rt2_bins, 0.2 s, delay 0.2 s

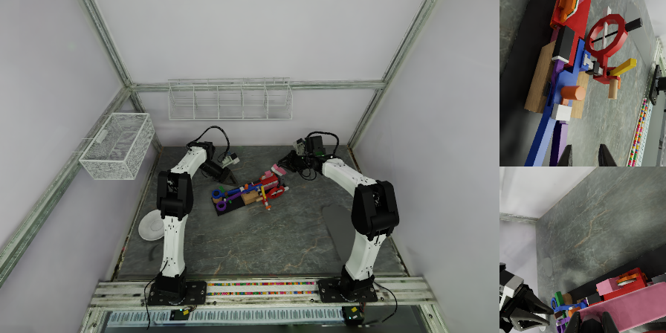R 483 -105 168, 46 65 -60, -5 -66 -75, 17. L 406 111 119, -19 -75 -64, -56 -45 69, 22. Camera -114 58 871, 64 -2 -77, -2 -100 1

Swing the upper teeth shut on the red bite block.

0 124 137 125 104 119 129 244 128 128 128 128 128 128 198
